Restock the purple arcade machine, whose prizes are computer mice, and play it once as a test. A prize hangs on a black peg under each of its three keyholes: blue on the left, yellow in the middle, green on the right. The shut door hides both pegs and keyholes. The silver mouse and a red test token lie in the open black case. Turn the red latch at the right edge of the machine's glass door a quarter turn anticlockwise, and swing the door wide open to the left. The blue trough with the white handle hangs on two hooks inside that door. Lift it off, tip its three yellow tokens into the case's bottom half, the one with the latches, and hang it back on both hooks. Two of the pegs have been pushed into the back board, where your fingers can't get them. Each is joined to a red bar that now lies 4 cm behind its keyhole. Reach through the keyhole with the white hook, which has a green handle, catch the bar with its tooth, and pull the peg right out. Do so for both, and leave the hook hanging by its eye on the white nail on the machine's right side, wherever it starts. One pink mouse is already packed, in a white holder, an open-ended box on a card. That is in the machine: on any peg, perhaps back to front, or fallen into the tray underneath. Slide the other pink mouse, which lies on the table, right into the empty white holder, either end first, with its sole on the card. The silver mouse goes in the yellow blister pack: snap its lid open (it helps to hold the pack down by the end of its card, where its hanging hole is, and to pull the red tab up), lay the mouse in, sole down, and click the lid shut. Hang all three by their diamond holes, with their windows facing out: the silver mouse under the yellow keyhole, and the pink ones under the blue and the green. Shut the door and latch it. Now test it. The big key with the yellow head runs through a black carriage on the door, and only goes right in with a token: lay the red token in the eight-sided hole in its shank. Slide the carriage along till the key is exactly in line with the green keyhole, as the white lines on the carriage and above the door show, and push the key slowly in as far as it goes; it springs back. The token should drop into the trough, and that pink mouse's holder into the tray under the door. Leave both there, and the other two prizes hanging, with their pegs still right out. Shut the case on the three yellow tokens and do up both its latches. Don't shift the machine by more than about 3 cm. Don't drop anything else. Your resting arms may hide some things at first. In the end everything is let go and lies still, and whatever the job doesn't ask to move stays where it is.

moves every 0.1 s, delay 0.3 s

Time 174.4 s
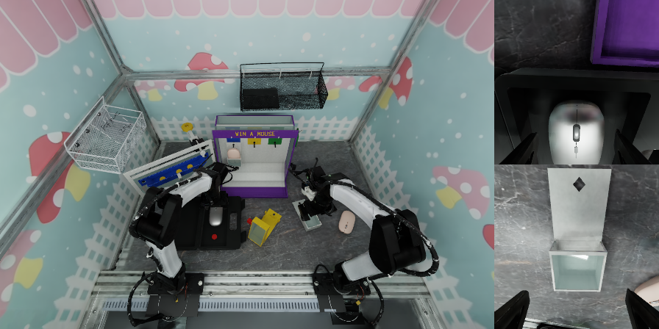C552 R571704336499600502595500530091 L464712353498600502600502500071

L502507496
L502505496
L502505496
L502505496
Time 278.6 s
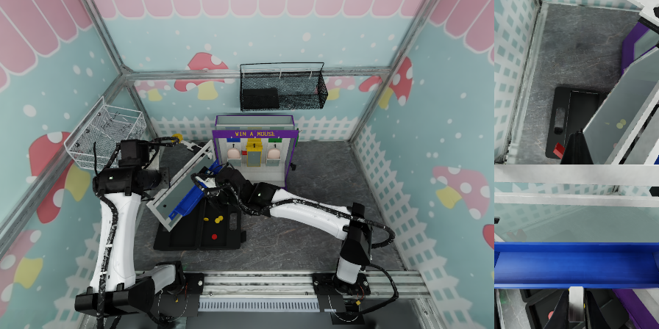C552 R467662342428554543551499586012 L426646348493582557600502509000

hold
hold
hold
R497500502
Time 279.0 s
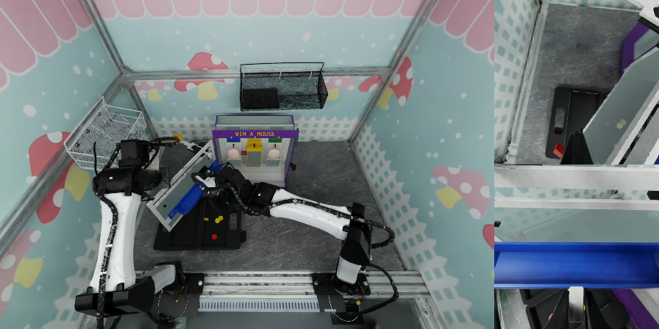C552 R466662342427553543551499586012 L426646348493582557600502509000

R495501505499501499490
R492501508
R492505508
R496509505498500497490
R497511504498500496490
R496510503498499496490
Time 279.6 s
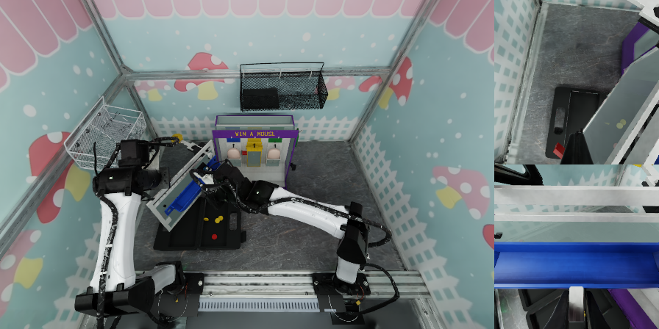C552 R464659345426551545552500586012 L426646348493582557600502509000

R495508503499499497490
R494508505
R492507506
R491506507
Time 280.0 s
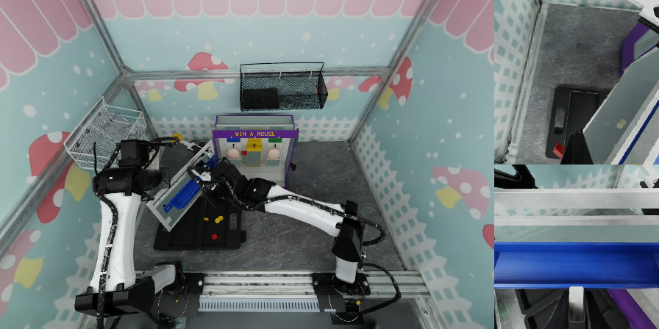C552 R463660346428553545553500585012 L426646348493582557600502509000

R491506506
R491506505501497500490
R491506505502497501490
R491506505502497501490
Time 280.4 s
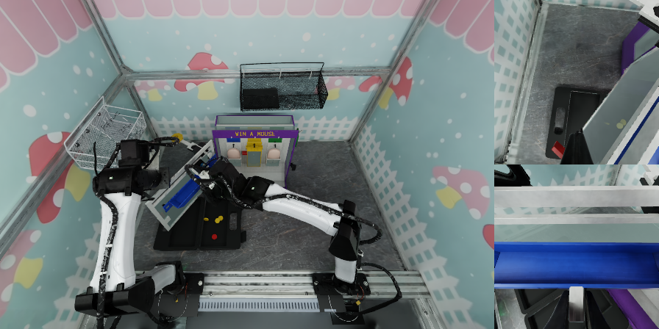C552 R463660346430555545555501584012 L426646348493582557600502509000

R491506505502497501490
R491506505502497501490
R491506505502497501490
R491506505502497501490
R490507505502497501490
R489509505502496501490
R489509505502496501490
R489508505502496501490
R489508505502496501490
R489508505502496501490
R489508504502496501490
R489507504502496501490
R489507504502496501490
R489507504502496501490
R489507504502495501490
R489507504502495501490
R488507504502495501490
R487508504503494501490
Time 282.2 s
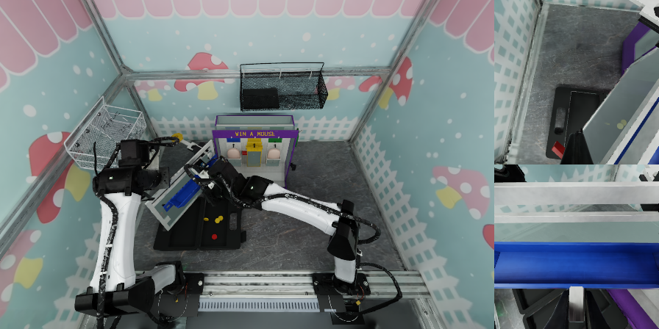C552 R463661347431556546555500583012 L426646348493582557600503509000

R487508504503494501490
R487508504503494501490
R487508504503494501490
R487508504503494501490
R487508504503494501490
R487508504503494501490
R487508504503494501490
R487508504503494501490
R486509504503493501490
R485509504503492501490
R485509504503492501490
R485509504503492501490
R486508503503493501490
R492504498502495500490
R496498496501496501490
R498498497
R498498497
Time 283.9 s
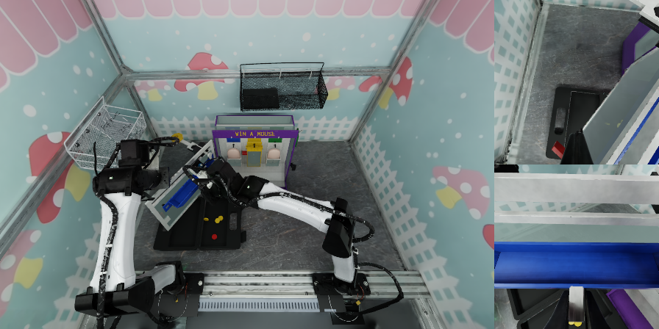C552 R460664349428555544551499586012 L426646348493582557600503509000

R498498497
R498498497
R498498497
R498497497500499500490
R498496496
R498495497
R498494499
R498494499
R497494499
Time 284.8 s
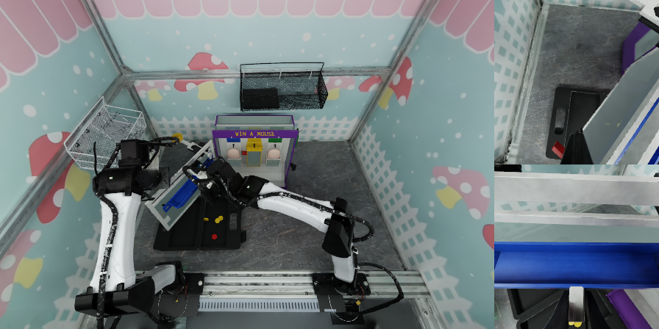C552 R460664349428555543551499586012 L426646348493582557600503509000

R497495499
R496495499
R496496500500502501490
R497498500500504500490
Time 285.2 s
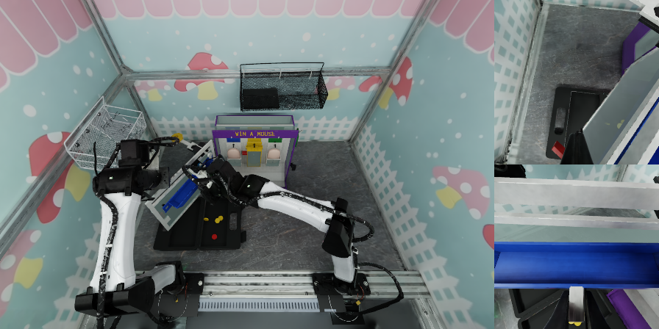C552 R460663349428555543550499586012 L426646348493582557600503509000

R497497499500504500490
R498497499500504500490
R498497500500504501490
R498497499500504501490
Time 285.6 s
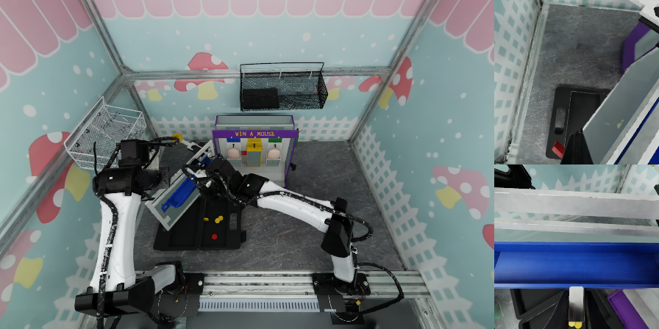C552 R459661349427554542549499587012 L426646348493582557600503509000

R498497499500504501490
R498497499500504501490
R498497499500503501490
R499497499
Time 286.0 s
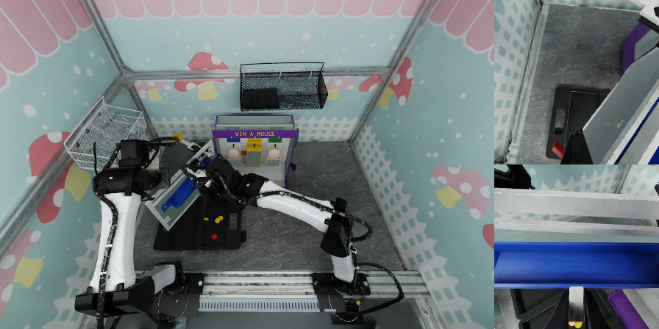C552 R459661349427554542549499587012 L426646348493582557600503509000

R500497499
R500497499
R500497499
R500497499
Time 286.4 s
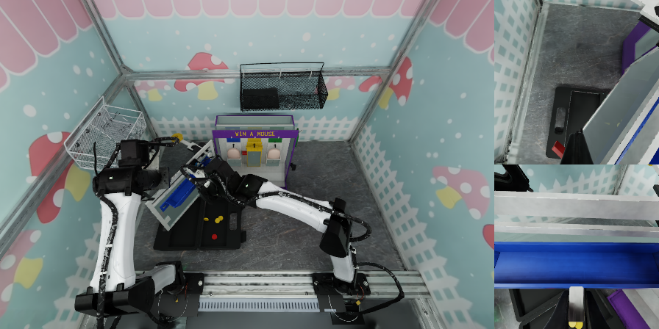C552 R458661349428554544551499586012 L426646348493582557600503509000

R500498499
hold
R500498499
hold
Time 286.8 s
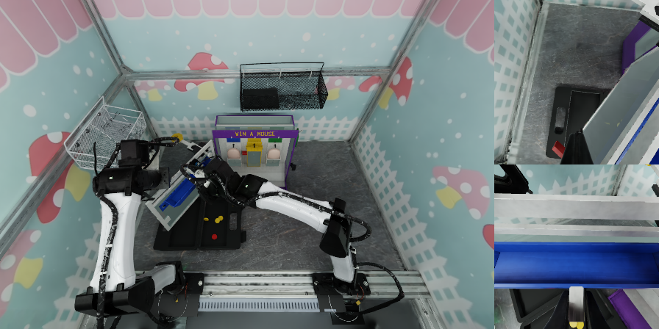C552 R458661349428554544552499586012 L426646348493582557600503509000

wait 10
R500499501
hold
R500500502
R501500502
R501501503
R501501504
R501502504
R501502505
R501502505
R501502505
R501502505
R501502505
R501502505
R501502504
R501502504
R501502504
R501502504
R500502503
R500502502
R500502501
R499502501
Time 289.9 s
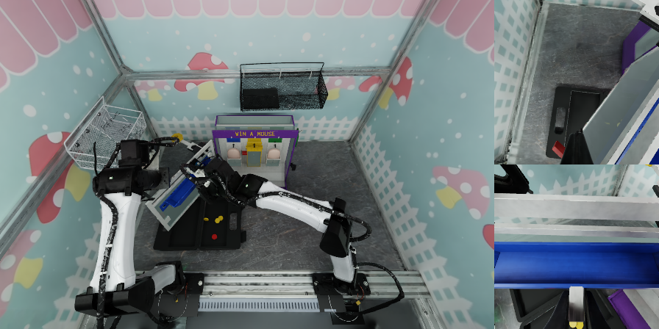C552 R458661349428554543551499586012 L426646348493582557600503509000

R499502501
R500502501
R500502501
R500502501
R500502502500501500490
R500503503
R500504504
R499505504499501500490
R500505503
R500505503
R500505503
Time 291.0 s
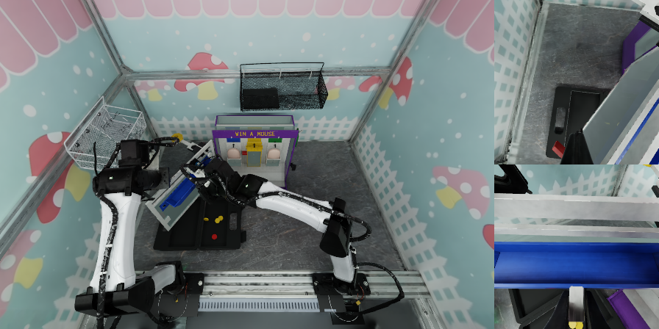C552 R458661349428554544551499586012 L426646348493582557600503509000

R500505503
R500505503
R500505503
R500505503
R500505503
R501503501
R502502500500500500490
R503502499
R505501497
R506499493
R508499491498501499490
R509499488498502499490
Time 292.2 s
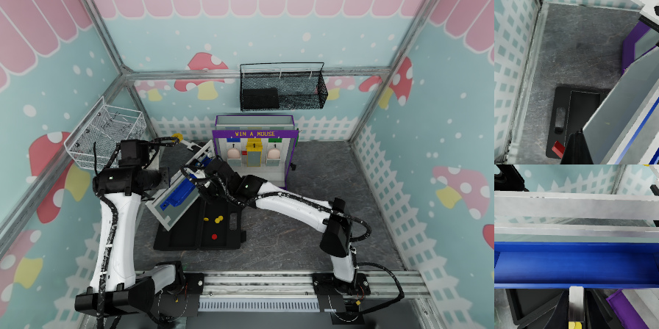C552 R458662350428553545552498585012 L426646348493582557600502509000

R510498488497502498490
R510498487497502498490
R509499489496502497490
R509499492496501497490
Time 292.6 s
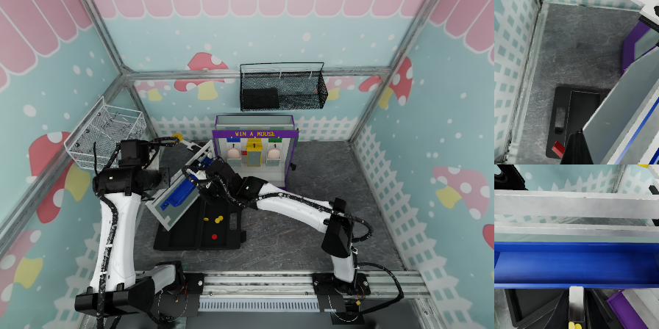C552 R458662350427551546552498585012 L426646348493582557600502509000

R509498496496502497490
R508498498496502497490
R508498497496502497490
R508498497496502497490
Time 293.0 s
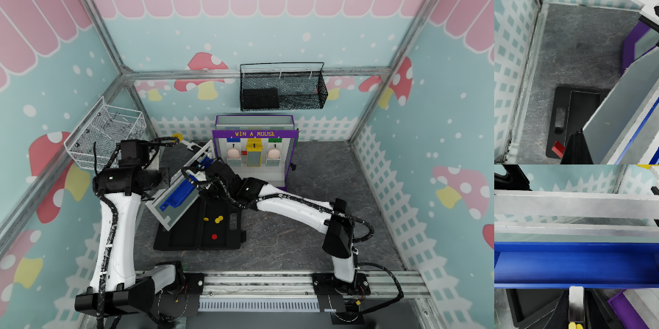C552 R458662349427551545552498586012 L426646348493582557600502509000

R508498497496502497490
R508498497496502497490
R508498497496502497490
R507498498497502498490
R506499498497502498490
R505500499
R505500499
R504501500
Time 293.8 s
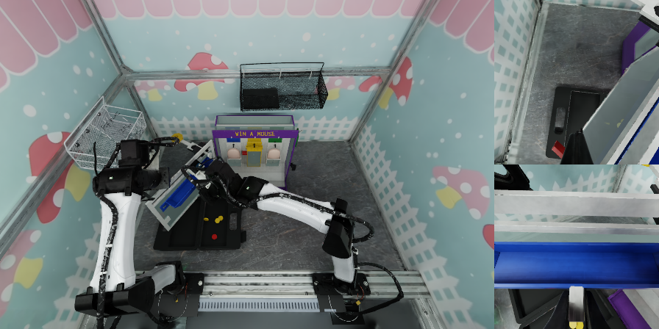C552 R459662348428553545552499585012 L426646348493582557600502509000

R503501500
R503501499
R502501499
R502501499
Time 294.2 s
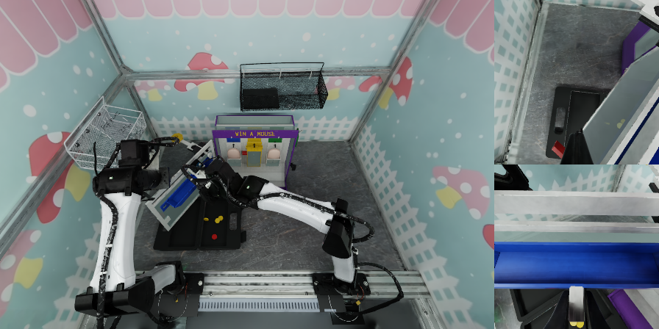C552 R460661348429554545553499585012 L426646348493582557600502509000

hold
hold
hold
hold
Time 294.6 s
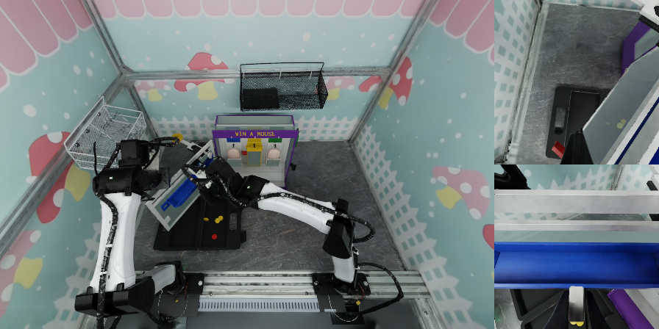C552 R460661348429554545553500585012 L426646348493582557600502509000

R498502502
R495503503
R492502504
R490502505
R488502506
R488503506
R488504506503499501490
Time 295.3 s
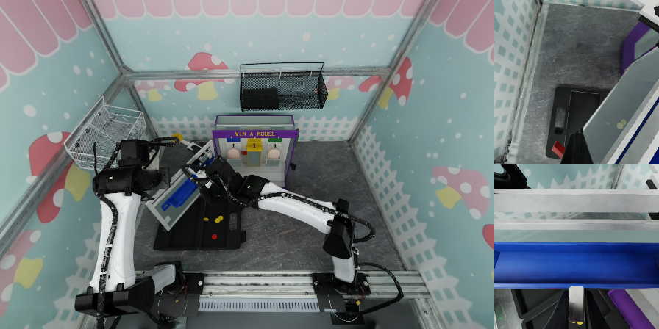C552 R461661348430555544554501584012 L426646348493582557600502509000

R488504506503498501490
R488504506503498501490
R488504506503498501490
R489504504502498501490
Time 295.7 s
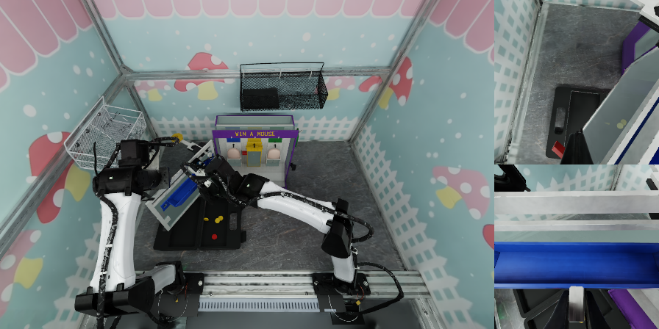C552 R460661348430556544554501584012 L426646348493582557600502509000

R493504502
R495503501
R497502501 L501501498
R499502500 L500501498
